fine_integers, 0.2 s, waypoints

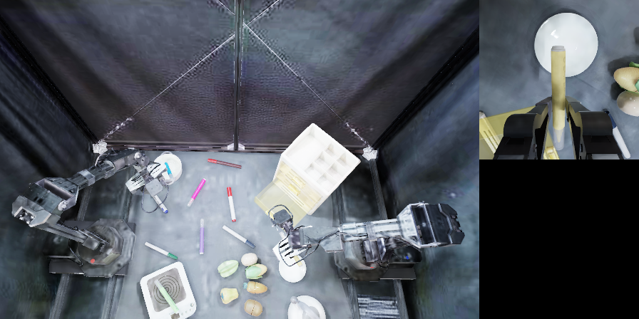R -2 -197 98, 4 1 -100, -49 87 0, 13. L 220 311 60, -19 -17 -97, 65 -76 1, 43. Camera -171 4 1134, 44 -2 -90, 2 -100 3
-226,-19693,9767,-7932,30005,78,1254,22047,31112,5990,28347,10492,-3638,4265

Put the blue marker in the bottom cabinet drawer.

3195,-18888,10159,-8572,29267,-1554,0,20454,31954,4282,28326,10478,-3608,4164
